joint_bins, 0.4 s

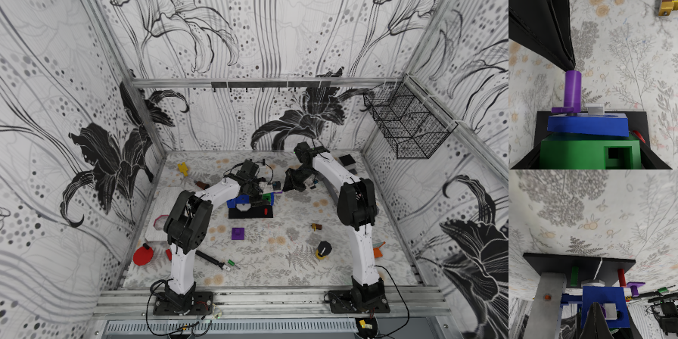R joints 18 132 117 -70 -31 102, 419 -82 99, -8 51 -85, -99 -13 1, 0. L joints -30 115 83 -26 27 57, 394 2 92, 21 -60 -77, -96 0 -26, 66. Camera -129 58 895, 64 0 -77, -1 -100 -1

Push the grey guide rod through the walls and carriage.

128 129 130 127 128 129 0 127 127 126 130 127 128 224
